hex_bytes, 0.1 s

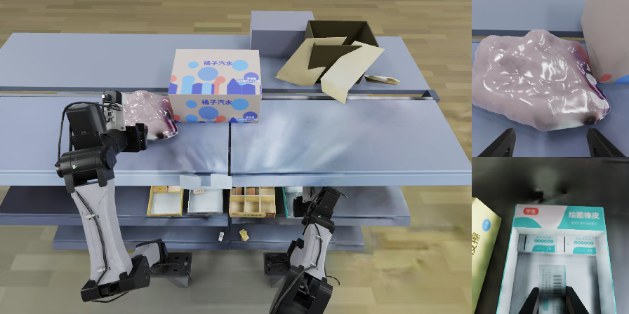R 256 913 394, -6 72 69, 100 1 7, 24. L -274 557 440, 5 58 81, 100 -4 -3, 70. Camera 971, 1 84 54, 100 -1 0

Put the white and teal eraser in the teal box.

7DB7FF83B7F87D9806FFF79A88D7B37B57CB8133ED
